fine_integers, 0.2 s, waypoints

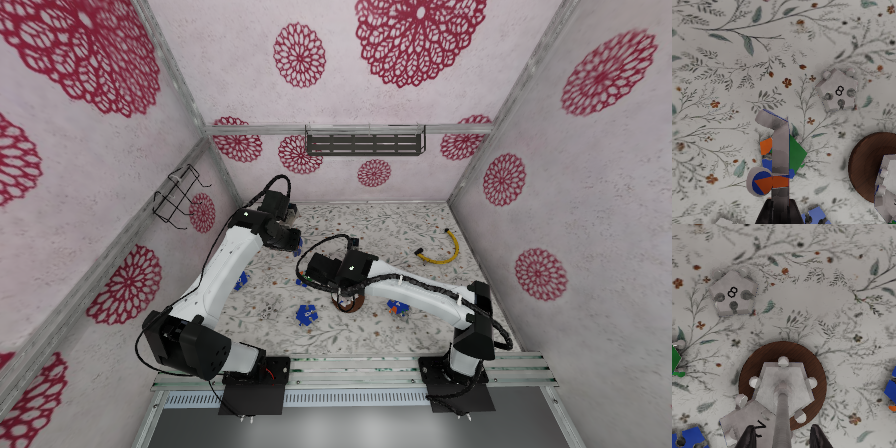R 236 15 193, 53 -10 -84, -17 -98 1, 30. L 331 202 228, 38 -18 -91, -22 -97 10, 8. Camera -56 59 799, 64 0 -77, 0 -100 0
23554,1502,19312,29537,-2563,8618,3004,33134,20212,22825,29206,-3005,6036,838

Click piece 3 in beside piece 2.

23487,1304,19880,29510,-2512,8645,3018,33128,20218,22848,29206,-3006,6047,0
